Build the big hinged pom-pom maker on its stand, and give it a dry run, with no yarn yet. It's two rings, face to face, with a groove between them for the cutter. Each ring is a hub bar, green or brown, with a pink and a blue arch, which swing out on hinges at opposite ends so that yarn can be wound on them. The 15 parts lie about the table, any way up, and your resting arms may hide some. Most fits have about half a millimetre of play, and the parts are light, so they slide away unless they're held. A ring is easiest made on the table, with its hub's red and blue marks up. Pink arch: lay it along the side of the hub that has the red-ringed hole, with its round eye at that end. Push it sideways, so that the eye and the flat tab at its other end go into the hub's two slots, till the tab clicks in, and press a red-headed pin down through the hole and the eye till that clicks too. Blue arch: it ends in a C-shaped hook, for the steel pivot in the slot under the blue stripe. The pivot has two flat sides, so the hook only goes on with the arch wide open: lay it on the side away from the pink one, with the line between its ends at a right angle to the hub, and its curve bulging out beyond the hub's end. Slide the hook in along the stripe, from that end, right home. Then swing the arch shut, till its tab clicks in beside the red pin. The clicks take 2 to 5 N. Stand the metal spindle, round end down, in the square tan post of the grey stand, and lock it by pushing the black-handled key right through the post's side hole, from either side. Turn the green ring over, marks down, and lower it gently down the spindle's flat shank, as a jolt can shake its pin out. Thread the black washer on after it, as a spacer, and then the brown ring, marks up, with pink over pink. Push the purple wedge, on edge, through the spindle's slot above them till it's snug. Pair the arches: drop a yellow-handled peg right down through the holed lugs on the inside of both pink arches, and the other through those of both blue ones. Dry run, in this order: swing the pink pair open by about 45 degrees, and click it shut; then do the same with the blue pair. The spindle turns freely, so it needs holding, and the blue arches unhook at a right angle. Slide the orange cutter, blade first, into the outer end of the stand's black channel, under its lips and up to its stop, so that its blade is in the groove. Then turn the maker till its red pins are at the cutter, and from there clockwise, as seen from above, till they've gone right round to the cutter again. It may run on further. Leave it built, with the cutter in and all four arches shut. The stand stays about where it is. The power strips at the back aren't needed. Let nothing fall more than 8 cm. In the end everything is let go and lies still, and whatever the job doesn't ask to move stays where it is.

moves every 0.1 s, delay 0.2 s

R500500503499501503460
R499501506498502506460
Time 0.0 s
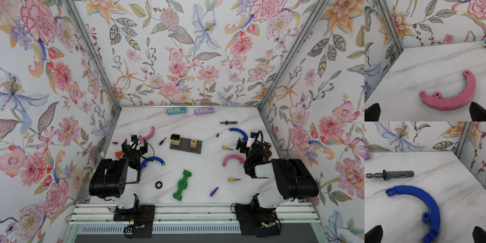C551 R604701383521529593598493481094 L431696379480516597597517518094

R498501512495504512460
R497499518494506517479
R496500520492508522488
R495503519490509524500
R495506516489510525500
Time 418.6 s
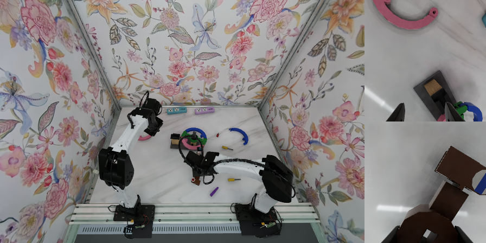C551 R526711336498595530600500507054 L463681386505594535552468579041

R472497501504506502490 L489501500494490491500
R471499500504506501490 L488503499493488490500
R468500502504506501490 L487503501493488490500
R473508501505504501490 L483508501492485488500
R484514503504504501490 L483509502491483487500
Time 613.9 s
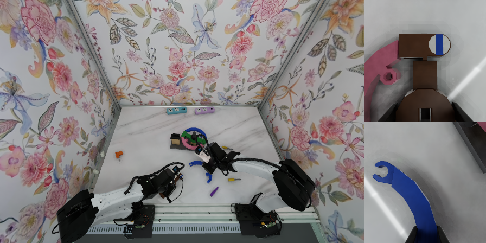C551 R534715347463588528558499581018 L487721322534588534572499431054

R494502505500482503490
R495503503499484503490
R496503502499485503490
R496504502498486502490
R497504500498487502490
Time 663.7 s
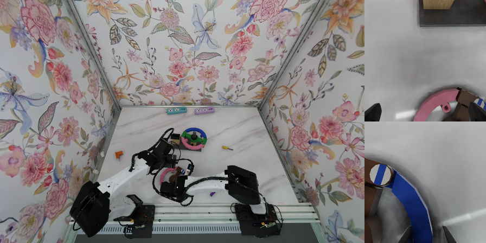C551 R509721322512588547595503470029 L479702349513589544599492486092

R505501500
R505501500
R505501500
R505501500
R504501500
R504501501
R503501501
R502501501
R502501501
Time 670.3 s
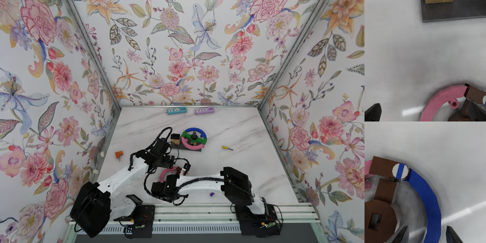C551 R505712320519587545592501461039 L475703348513591539598495479092

R543487517499503504500 L498504477492518506500
R539489517498502505500 L500503475492517506500
R537490516498502506500 L502502474492517506500
R536489518499502506500 L506502471492517506500
R536490518499502506500 L510502467492517505500
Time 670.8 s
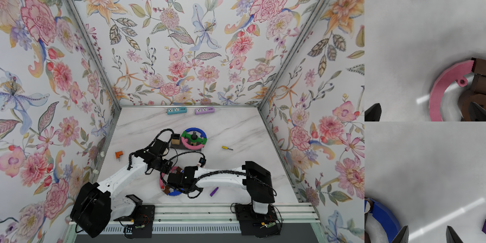C551 R522707324522588542589500455039 L474706343512595529592500462092

R535491518499501506500 L511501467492516505500
R535490521498502506500 L512501464492515505500
R535489522498502506500 L514501461492515505500
R533490522498502506500 L515501460492514505500
R531489524498502506500 L515502460492512505500
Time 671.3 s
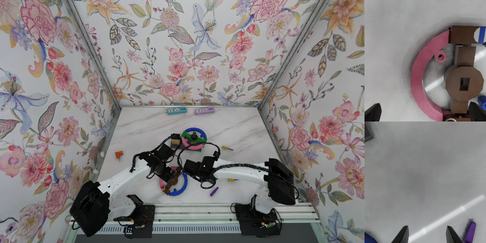C551 R539704332520590538585504447039 L478708332510598517581502442092

R529488527498502507500 L515503460492510505500
R525488528498502507500 L515503463492508505500
R515488528498502507500 L510505472494504504500
R505488526498501507500 L506506482496500503500
R496486526499501507500 L503506489497498502500
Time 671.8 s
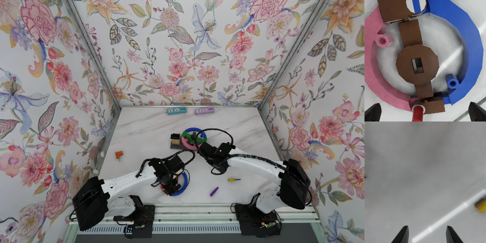C551 R551700342518592533579507439039 L485710319508599509568501427092

R495489523499501506500 L502506491498499502500
R498493517498501504500 L501507492
R500496510498500503500 L500505492
R499495508 L499505494
R497495508500499502500 L498504495
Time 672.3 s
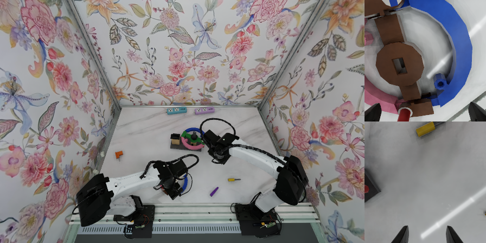C551 R552696351513595530575510434039 L487712315506600506567501426092

R496494510500500502500 L497505496
R496494511500501503500 L497505496
R496495511500501503500 L498505496
R497495509 L498505496
R498496507 L498504496
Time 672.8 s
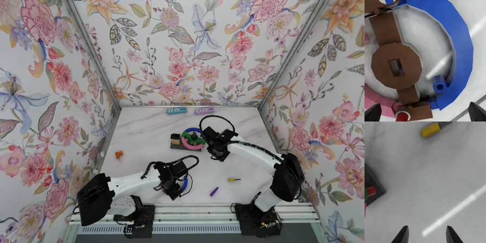C551 R551695354513595528574510433039 L488714314506600506567501426092

R500497505 L497502495
R501497504 L497501496
R501497504 L497501495
R501497504 L497501495
R500497504 L497501495
R500497505 L497501495
R500497504 L497500495
R500497504 L497500496
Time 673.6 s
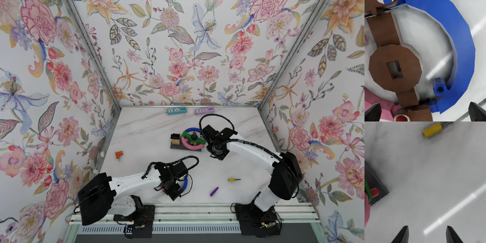C551 R550695355512596527573510432039 L488715315506600506567501426092

R499497504 L497500497
R500497504 L497500497
R499497504 L496500497
R499497504 L496500497
R499497504 L496500497
R499498503 L496500497
R500498503 L496500497
R499498503 L497500498
R499498503 L498500498
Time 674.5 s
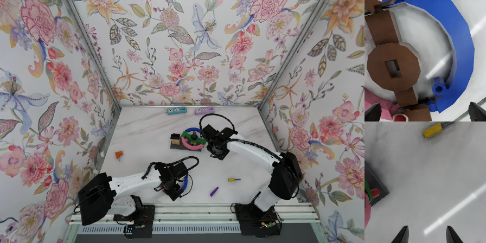C551 R550694355512596527573510432039 L488715314505600506567501426092

R499498503
R499498503
R499498503
R499498503
R499498502
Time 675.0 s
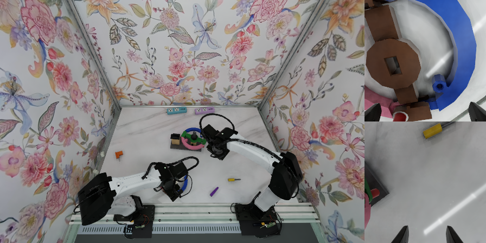C551 R551694355512596527573510433039 L487715314504600505567501426092

R499498501
R500498501
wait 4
L500502500499501499500
L499505499499503499500
L499508499499503499500
L501509500500504499500
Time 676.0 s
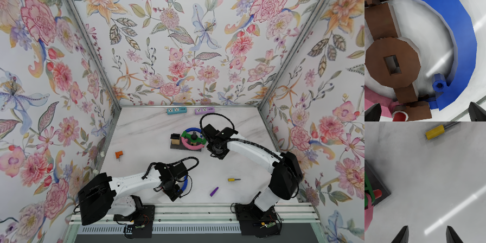C551 R550694356511595528573511433039 L487715313504600505567501426092

L504507502501504498500
L505507503501503498500
L505508504501502498500
L504509504
L504509503
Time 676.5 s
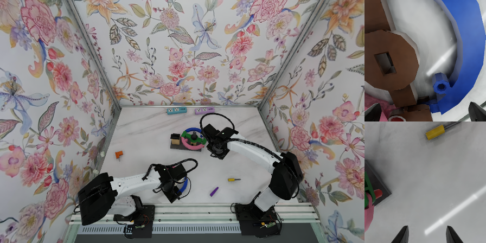C551 R550694356511595528573511433039 L485718312503600504566500425092

L504509503
L504506503
L503504503
L503503502
L503502502
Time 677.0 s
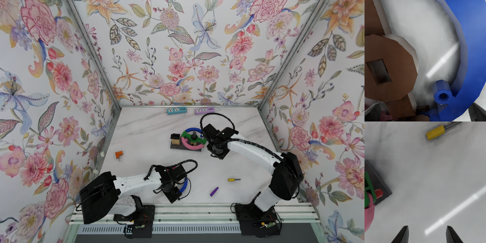C551 R550694356511595528573512433039 L486721312504600504566500425092

L502502502
L502502502
L502502502
L502502502
L502502502
L502502502
L502501502
L502501501
hold
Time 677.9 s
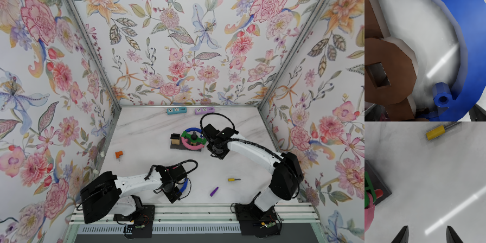C551 R550694356511595528573512433039 L486722313504600504565500424092

hold
L500500500500501500467
L500500500500501500467
L500500500500500500482
L500500500500500500489
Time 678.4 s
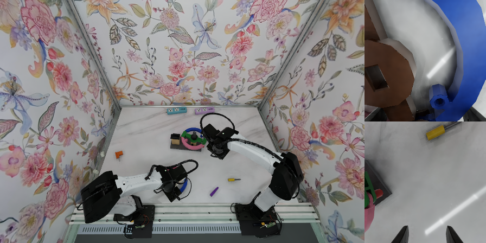C551 R550694356511595528573512433039 L486722313505600504565500424074

L500500500500500500489
L500500500500500500489
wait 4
L500500500500500500520
L500500500500500500520
L500500500500500500514
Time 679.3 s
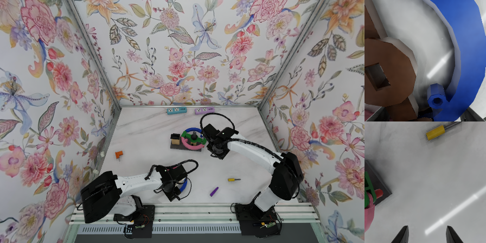C551 R550694356511595528573512433039 L486722313505600504565500424073

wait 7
L500494500
L499488500
L499475500
L500462500
L496454504502497498500
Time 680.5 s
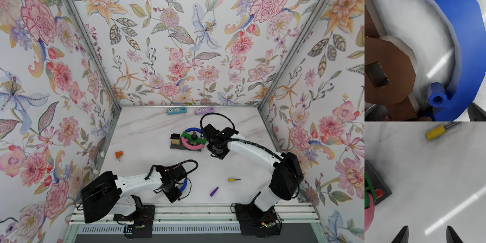C551 R550694356511595528573512433039 L486721312504600504565500424090

L489455507503493498500
L475463512504487499500
L465469516505482499500
L472478512504485500500
R492502496500499499536 L472478515506484499500
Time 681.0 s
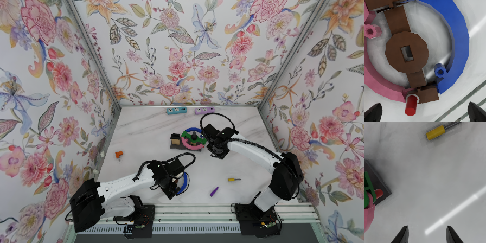C551 R550694356511595528573512433039 L485709314508599507568500427090

R484504492501498498536 L470477517507482499500
R485504492501499498519 L475479517507484499500
R476507489502497496500 L476478516507485499500
R472510488503497494500 L478479516507486499500
R465512485504496493500 L474477519507483498500
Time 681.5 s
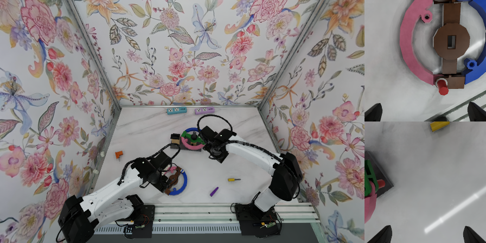C551 R546694354509595529575513435074 L472702320508599514583501444090

R461511485505496493500 L474475520509483498500
R462508487506498494500 L474475519509485498500
R463508487507498493500 L474475518509486499500
R476506492505500494500 L481480513507490499500
R478507491505499493500 L482479514507491499500
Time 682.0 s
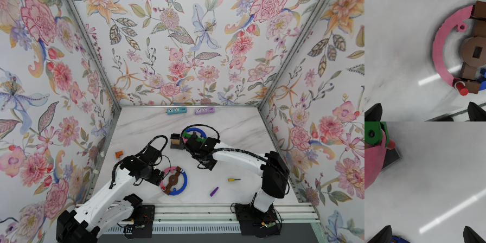C551 R533698346511594531580510442074 L464697325507598520593501462090

R475507490505498493500 L480479515507490499500
R468508487506497492500 L476476518509487499500
R475508488505497493500 L483479513508491499500
R477508488505498492500 L483478513508491499500
R477508488506498491500 L481477515508489498500
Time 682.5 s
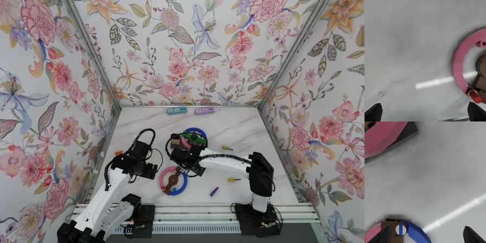C551 R520701341512592536584510446074 L455693330504596526598502479090

R469509486507497491500 L476475518509487498500
R478509487505497492500 L484479514508491498500
R480509487505497491500 L485479514508491498500
R479508488506497491500 L483478516508490498500
R472509487507496490500 L479475519509488498500
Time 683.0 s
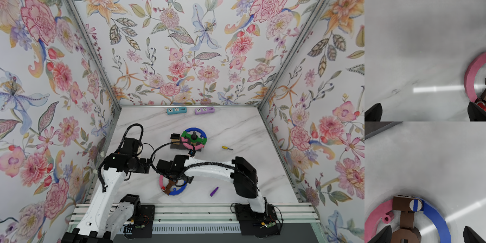C551 R505704333514590541587508452074 L446688334500595532600502496090

R480510487505496490500 L484478517508491498500
R486512488505497490500 L486479517509492498500
R493511493505498490500 L486479516509492498500
R492511495505498491500 L485478517509491499500
R493512496505498492500 L487478517509492499500
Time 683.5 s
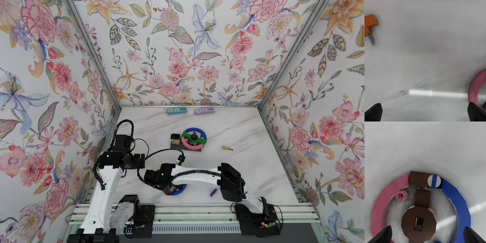C551 R494706328515589544590507457074 L440684337497594535600500509090

R495511494504497492500 L489480516509494499500
R497509495504498492500 L491482514508494499500
R500509498504498493500 L492482513508495499500
R502511500504499493500 L492482513508495499500
R504513500504499493500 L491481513508494499500
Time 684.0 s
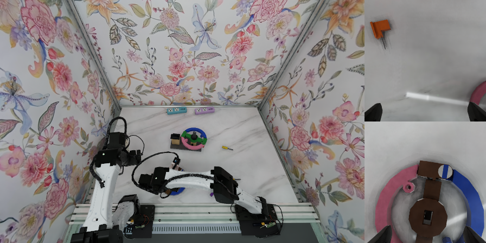C551 R489709326516587546591505458074 L435681340495592538598498518090

R503515501504499493500 L491481513508494499500
R502514500503499493500 L493482512508495499500
R502511500503499494500 L495484511507496499500
R502508500503499495500 L497485510507497500500
R503506500503499495500 L497485509507497500500
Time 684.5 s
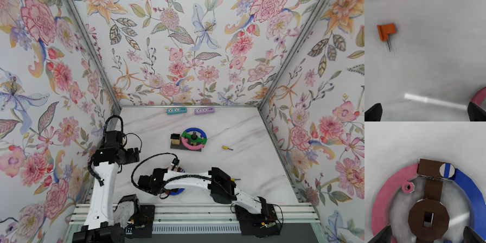C551 R489711326518587547591503458074 L433680341493592539597497523090

R503506500503499495500 L497486509507497500500
R503506500503499495500 L497486509507497500500
R503506500503499495500 L497486508507498500500
R503506500503499495500 L497486508506498500500
R503505500503499496500 L497486508506498500500
R503503500502499497500 L498486508506498500500
R502500500 L498486508506498500500
